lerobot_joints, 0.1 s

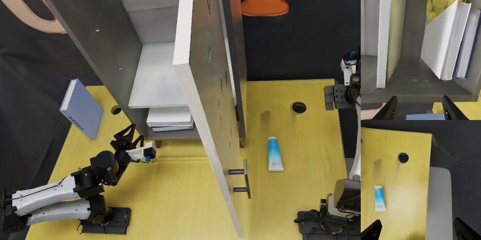R joints -12 78 98 -84 -5 -12, 280 -441 304, 45 1 -89, 2 -100 0, 95. L joints -65 43 29 3 -49 70, 227 216 263, 96 -26 -13, -18 -15 -97, 61. Camera -266 -185 1102, 52 24 -82, 8 -97 -23
{"right_j1.pos": -11.7, "right_j2.pos": 77.8, "right_j3.pos": 97.7, "right_j4.pos": -83.9, "right_j5.pos": -5.3, "right_j6.pos": -11.5, "right_grip.pos": 100, "left_j1.pos": -65.1, "left_j2.pos": 43.4, "left_j3.pos": 28.7, "left_j4.pos": 2.8, "left_j5.pos": -48.8, "left_j6.pos": 69.5, "left_grip.pos": 65}

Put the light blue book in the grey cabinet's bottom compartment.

{"right_j1.pos": -11.7, "right_j2.pos": 77.8, "right_j3.pos": 97.7, "right_j4.pos": -83.9, "right_j5.pos": -5.3, "right_j6.pos": -11.5, "right_grip.pos": 100, "left_j1.pos": -55.6, "left_j2.pos": 35.0, "left_j3.pos": 35.6, "left_j4.pos": -27.2, "left_j5.pos": -38.1, "left_j6.pos": 54.1, "left_grip.pos": 66}
